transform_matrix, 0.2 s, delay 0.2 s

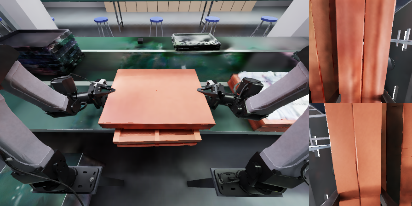R 318 -191 101, 24 97 0, -5 1 -100, 46. L 314 195 101, 22 -98 -4, 5 -3 100, 46. Camera -15 2 463, 61 1 -79, 1 -100 -1
right matrix: 0.968 -0.054 0.245 0.318 -0.244 0.011 0.970 -0.191 -0.055 -0.998 -0.002 0.101; gripper: 0.046
left matrix: 0.976 0.045 0.215 0.314 0.216 -0.028 -0.976 0.195 -0.038 0.999 -0.037 0.101; gripper: 0.046

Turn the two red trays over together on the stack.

right matrix: 0.972 -0.026 0.233 0.320 -0.233 0.011 0.972 -0.191 -0.028 -1.000 0.005 0.156; gripper: 0.039
left matrix: 0.978 0.028 0.208 0.316 0.209 -0.031 -0.977 0.195 -0.021 0.999 -0.036 0.154; gripper: 0.039
